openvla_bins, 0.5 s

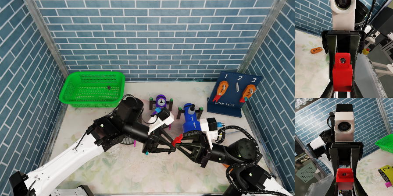R 103 148 564, -97 -25 1, 11 -39 92, 23. L 81 159 571, 92 40 6, -11 38 -92, 23. Camera 886, 0 -63 -78

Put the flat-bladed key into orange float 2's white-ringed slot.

128 128 128 128 128 128 170 128 127 127 128 128 128 0
